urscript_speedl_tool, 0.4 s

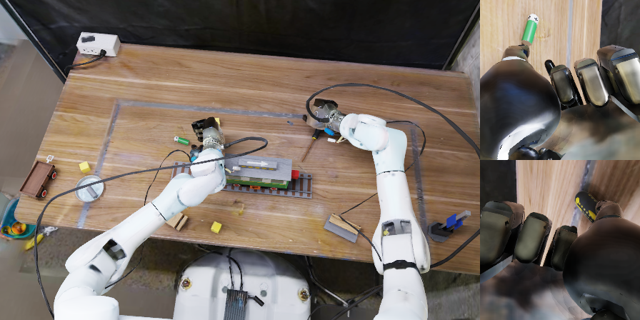R 273 1086 667, 21 93 30, 76 4 -64, 41, tips 33 -132 245, 35 -185 246, 32 -137 144, 51 -142 133, 63 -144 118. L -141 1083 596, -69 65 32, 35 -9 93, 29, tips -42 146 235, -42 184 235, -17 148 143, 1 156 132, 19 161 122. Camera 1135, 0 90 44, 100 0 0

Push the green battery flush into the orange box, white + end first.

speedl(in_tool([0.000, 0.000, 0.000, 0.00, 0.00, 0.00]), a=5) # right
rq_move(137) # right
set_thumb([0.000, 0.000, 0.000]) # right
set_index([0.000, 0.000, 0.000]) # right
set_middle([0.000, 0.000, 0.000]) # right
set_ring([0.000, 0.000, 0.000]) # right
set_little([0.000, 0.000, 0.000]) # right
speedl(in_tool([0.001, 0.000, 0.056, 0.00, -0.01, 0.00]), a=5) # left
rq_move(168) # left
set_thumb([0.000, 0.000, 0.000]) # left
set_index([0.000, 0.000, 0.000]) # left
set_middle([0.000, 0.000, 0.000]) # left
set_ring([0.000, 0.000, 0.000]) # left
set_little([0.000, 0.000, 0.000]) # left
